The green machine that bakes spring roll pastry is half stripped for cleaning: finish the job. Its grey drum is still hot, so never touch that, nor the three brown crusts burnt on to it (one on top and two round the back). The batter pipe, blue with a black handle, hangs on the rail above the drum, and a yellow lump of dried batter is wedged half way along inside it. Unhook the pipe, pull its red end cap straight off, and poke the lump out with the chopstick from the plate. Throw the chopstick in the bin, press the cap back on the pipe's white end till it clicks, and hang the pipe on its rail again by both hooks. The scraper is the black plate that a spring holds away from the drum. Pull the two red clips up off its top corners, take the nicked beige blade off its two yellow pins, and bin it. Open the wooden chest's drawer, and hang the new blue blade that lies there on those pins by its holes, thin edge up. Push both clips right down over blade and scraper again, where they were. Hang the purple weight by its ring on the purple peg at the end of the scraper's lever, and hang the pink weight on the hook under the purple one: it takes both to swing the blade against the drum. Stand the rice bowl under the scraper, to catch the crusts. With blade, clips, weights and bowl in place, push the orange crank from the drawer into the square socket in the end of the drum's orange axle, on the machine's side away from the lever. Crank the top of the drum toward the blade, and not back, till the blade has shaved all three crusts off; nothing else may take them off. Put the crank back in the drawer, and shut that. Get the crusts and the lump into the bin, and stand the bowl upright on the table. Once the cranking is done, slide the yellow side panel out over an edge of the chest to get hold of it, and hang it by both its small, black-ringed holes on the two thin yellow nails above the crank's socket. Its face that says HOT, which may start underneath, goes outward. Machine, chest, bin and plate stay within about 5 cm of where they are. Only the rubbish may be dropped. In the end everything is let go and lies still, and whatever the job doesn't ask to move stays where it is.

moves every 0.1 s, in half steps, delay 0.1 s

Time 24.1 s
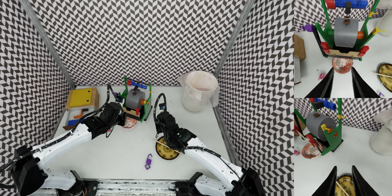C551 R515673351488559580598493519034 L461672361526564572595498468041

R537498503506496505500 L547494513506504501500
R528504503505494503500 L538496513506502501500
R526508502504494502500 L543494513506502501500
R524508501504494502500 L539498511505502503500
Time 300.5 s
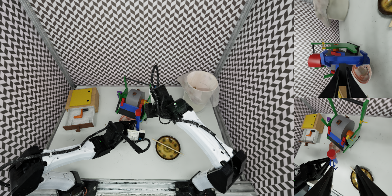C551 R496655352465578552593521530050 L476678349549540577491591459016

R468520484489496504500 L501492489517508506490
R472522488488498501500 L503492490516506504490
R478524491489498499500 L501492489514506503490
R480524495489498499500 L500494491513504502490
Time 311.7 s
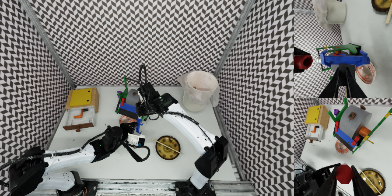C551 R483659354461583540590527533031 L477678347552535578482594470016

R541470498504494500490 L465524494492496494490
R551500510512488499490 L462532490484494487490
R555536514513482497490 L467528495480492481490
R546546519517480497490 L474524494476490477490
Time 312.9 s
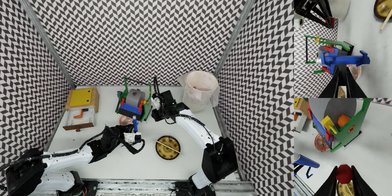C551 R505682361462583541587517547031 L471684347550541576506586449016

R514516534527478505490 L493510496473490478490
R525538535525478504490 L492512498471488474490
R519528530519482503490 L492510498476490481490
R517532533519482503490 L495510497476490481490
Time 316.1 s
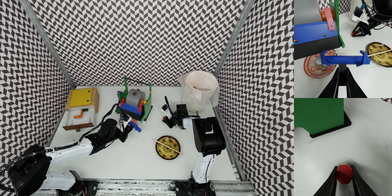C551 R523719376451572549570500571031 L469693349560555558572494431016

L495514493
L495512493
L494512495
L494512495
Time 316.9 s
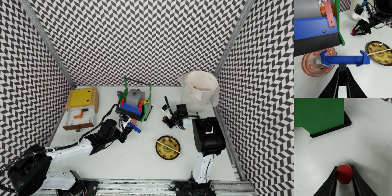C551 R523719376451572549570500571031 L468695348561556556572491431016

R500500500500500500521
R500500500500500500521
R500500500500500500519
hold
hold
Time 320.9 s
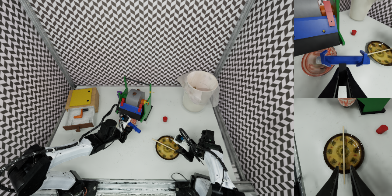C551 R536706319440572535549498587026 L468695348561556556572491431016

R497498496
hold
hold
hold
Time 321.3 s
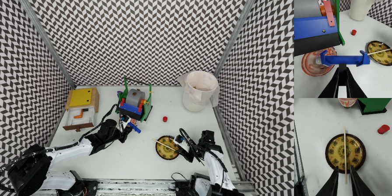C551 R535705318439572534549500587026 L468695348561556556572491431016

R496510507
R494520513500504500500
R490532515
R487538516
R490536520
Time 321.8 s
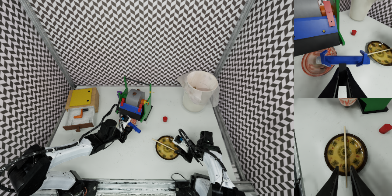C551 R534708319439571534549501587026 L468695348561556556572491431016

R496530522502506496500
R498526521504506496500
R502518519503506495500
R503518517503504495500
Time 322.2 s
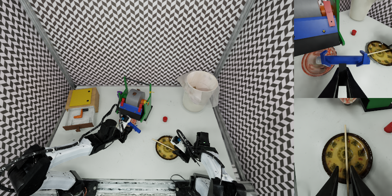C551 R532712320438570534549501587026 L468695348561556556572491431016

R504520515501504494500
R501524512501504494500
R499526511501504494500
R501520512501504494500
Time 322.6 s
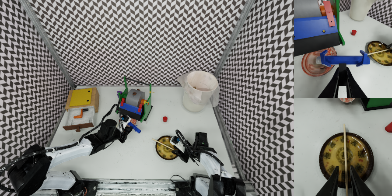C551 R531714321438570535550501587026 L468695348561556556572491431016

R504514513501504494500
R505510512503504495500
R507508508501504494500
R506508505
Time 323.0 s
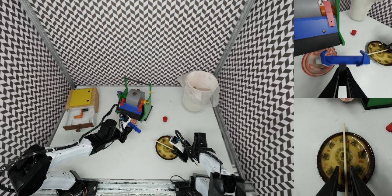C551 R531715321438570535550500587026 L468695348561556556572491431016

R504508504
R504508504
R503506504
R502504501
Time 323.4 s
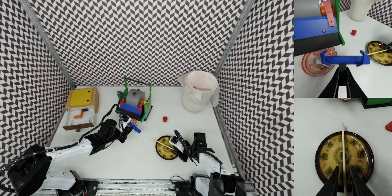C551 R531716322440571536551499586026 L468695348561556556572491431016

hold
hold
hold
R500500500501498503473
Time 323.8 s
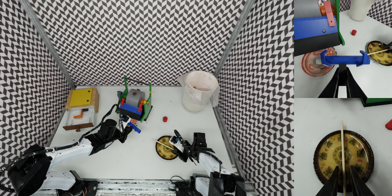C551 R531717322441572536551499586026 L468695348561556556572491431016

R500498500501498503473
R500498500501498503490
hold
hold
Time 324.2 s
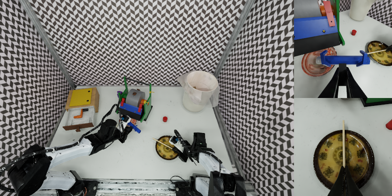C551 R531717322441572536551500586003 L468695348561556556572491431016

hold
hold
hold
hold
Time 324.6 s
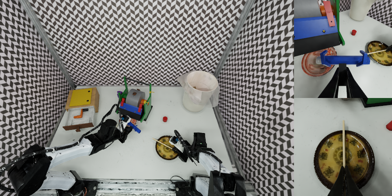C551 R531717322440572536550499586002 L468695348561556556572491431016

hold
hold
hold
hold
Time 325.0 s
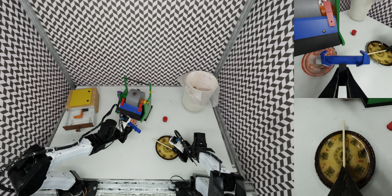C551 R531717322439571535550500586002 L468695348561556556572491431016

R497468501 L482500513499494502490
R496440500501502498498 L466502528499488502490
R496438500 L466502528499488502490
R479442489497510496498 L478502518500492500490
R458456468486516497498 L494500504
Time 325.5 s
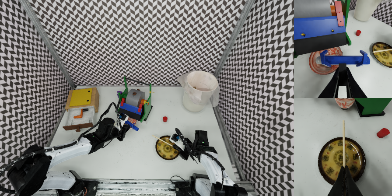C551 R531708323440570539550495586002 L464695351557557559576492435016

R447452462483522494498
R471464481485526495498
R478466491486536493498
R475468492484542492498
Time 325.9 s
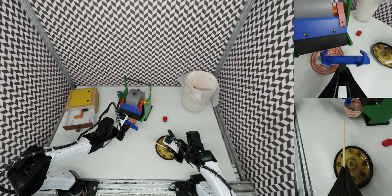C551 R521700317440571537550497587002 L464695351557556560576492435016

R457454483489540490498
R472452497496540494498
R484454510498546495498
R490464515498546495498
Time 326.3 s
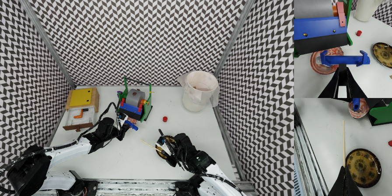C551 R512694311445575536555501584002 L464695351557556560576492435016

R487466512500540496498
R487472527505532498498
R491480540506528501498
R491484545508522502498
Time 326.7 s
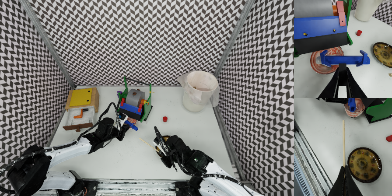C551 R509692310452579538564502577002 L464695351557557559576492435016

R489478539511516505498
R485470539514512507498
R481468538516512508498
R478468540516510508498
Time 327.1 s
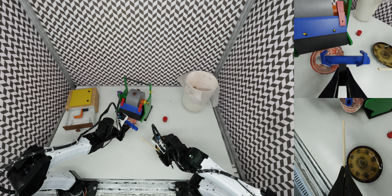C551 R509694312456582537566502575002 L464695351557557559576492435016

R479470541516510508498
R478470540513508509498
R479470537513508509498
R484468532515508510498
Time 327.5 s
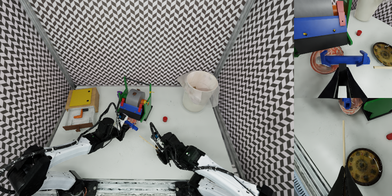C551 R507695314457582538567501574002 L464695351557557559576492435016

R487468527515508510498
R489470526513508509498
R490472524514508507498
R492472525514508507498
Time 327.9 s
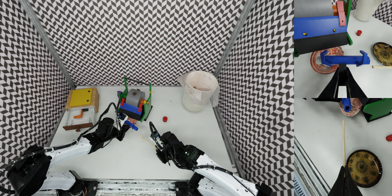C551 R506694315456581539567501574002 L464695351557557559576492435016

R494474521513508506498
R495480515509506504498
R496486507505502503498
R499494502
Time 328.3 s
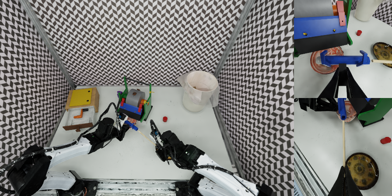C551 R505691318455578544570499572002 L464695351557557559576492435016

hold
hold
hold
R501504498
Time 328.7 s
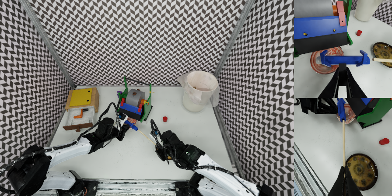C551 R505690318455577545570499571002 L464695351557557560576492435016

hold
R501504498
hold
R501504498
R501504498
R501504498
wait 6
L501498503
L501494503
L501494503
L501494503
L501496503
L501496503
L501496503
L501496503
L501496503
L501494503
L503494504
L501496503
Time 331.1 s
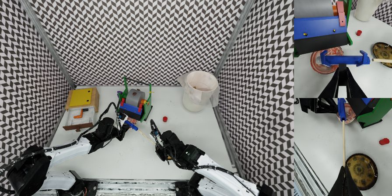C551 R505691318455577545570499572002 L464695351557557559576492435016

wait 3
L504502496502502501490
L508502493502504501490
L513502488
L515500487502506501490
L520502483500508500490
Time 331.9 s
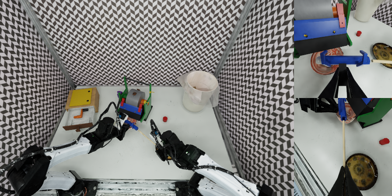C551 R505691318455577545570499572002 L464694351557556559576492435016

L520502483501508498490
L513502487500506500490
L509502491
L507502495
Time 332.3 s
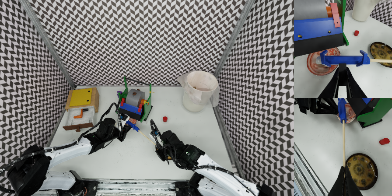C551 R505691318455577545570499572002 L466694350559556558574492433016

L505502494
L505502494
L505502494
L504502496
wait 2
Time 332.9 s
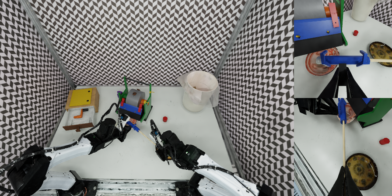C551 R505691318455577545570499572002 L467694349559556558573492433016

hold
R496498504
R491498509
R490496511
R488492514500498500498
R488490514
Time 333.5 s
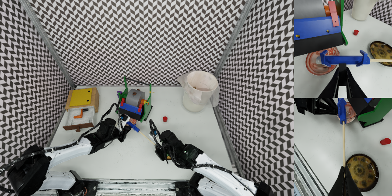C551 R504692319456578544570499572002 L467695349559557557573492433016

R487488513
R486490515502496501498
R486488515
R487488516
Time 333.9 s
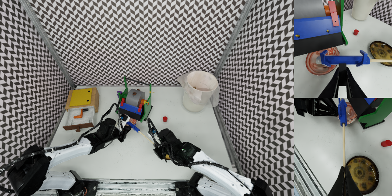C551 R503692320455578544569499572002 L467695349559557557573492433016

R486488515
R485488517
R486490515
R485490517
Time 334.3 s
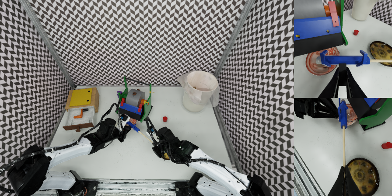C551 R501692322455578543568499573002 L467695349559557558573492433016

R485490517
R486490515
R486490515
R486490515
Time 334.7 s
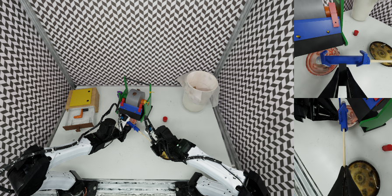C551 R499692324455578543568499573002 L467694349559556558573492433016

R483490516
R483490516
R483490516
R486492515
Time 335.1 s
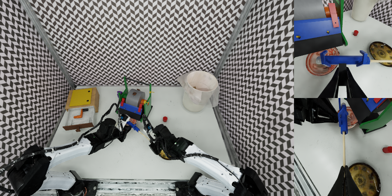C551 R497692326455578543568499573002 L467694349559556558573492432016

R485490517
R482490518
R482490518
R482490518
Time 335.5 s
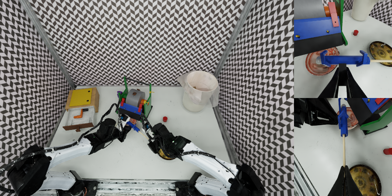C551 R496693327455578543568499573002 L467695349559556558573492432016

R483490521
R483490521
R483490521
R484490519
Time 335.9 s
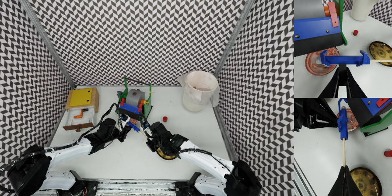C551 R494693329455578543568499573002 L467695349559556557573492432016

R484490519
R484490519
R483490521
R484490519
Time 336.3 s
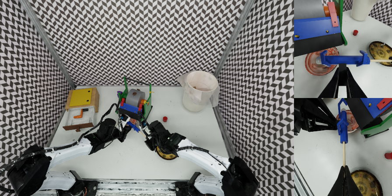C551 R492693331455578543568499573002 L467695349559556557573492432016

R483490521
R483490521
R484490519
R484490519
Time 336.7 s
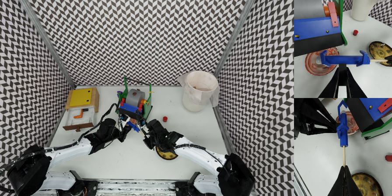C551 R490693333455578543568499573002 L467695349559556557573492432016

R483490521
R483490521
R481490520
R481490520
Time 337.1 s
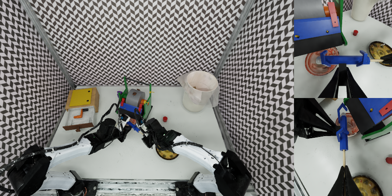C551 R488694335455578543568499573002 L467695349559556557573492432016

R484490519
R481490520
R481490520
R481490520
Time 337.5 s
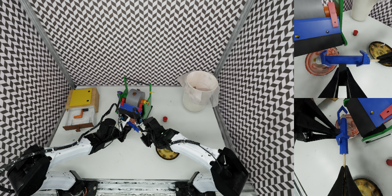C551 R487694336455579543568499573002 L467695349559556557573492432016

R486490515
R490488511
R491488509
R491488509
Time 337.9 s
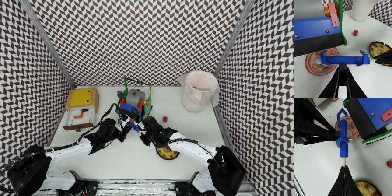C551 R486694337455579543568499573002 L467695349559556557573492432016

R491488509
R492488507
R496490504
R496494503
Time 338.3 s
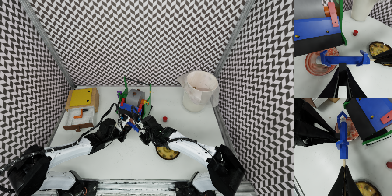C551 R485693338455578543568499573002 L467695349559556557573492432016

hold
R499496502
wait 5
R496498503
R494500504
R494500504
R496500503
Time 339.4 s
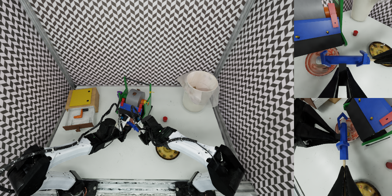C551 R484693338455578543568499573002 L467694349560556558573492432016

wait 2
R504500497
R507500495
R509498491
R513498488
R519498485
R521498481
R521498479
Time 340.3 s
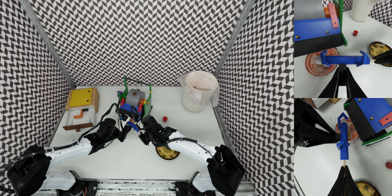C551 R485693338455578543568499573002 L467694349560556558573492432016

R523498480
R521500481
R521500481
R521500481
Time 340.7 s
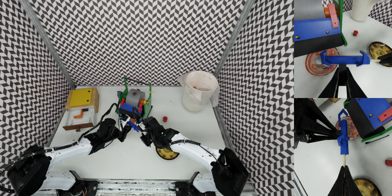C551 R487692336455578543568499573002 L467694349560556558573492432016

R521500481
R522498482
R522498482
R521500481
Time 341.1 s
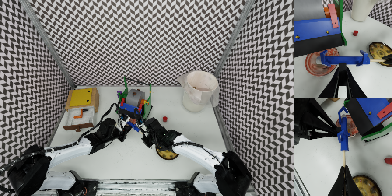C551 R488692334455578543568499573002 L467694349560556558573492432016

R522500482
R522500482
R520500483
R521500484
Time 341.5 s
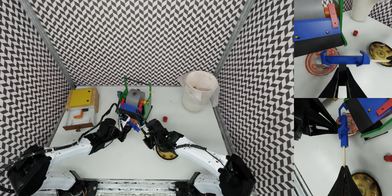C551 R490692332455578543568499573002 L467694349560556558573492432016

R521500484
R521500484
R520500483
R521500481
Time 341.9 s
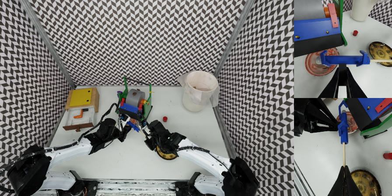C551 R492692331455578543568499573002 L467694349560556557573492432016

R520500483
R521500484
R521500484
R520500483
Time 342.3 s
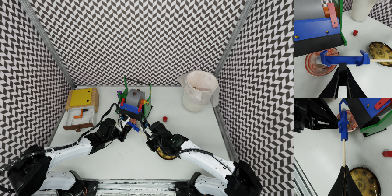C551 R494691329455578543568499573002 L467694349560556557573492432016

R515500487
R511500492
R507502495
R507502495
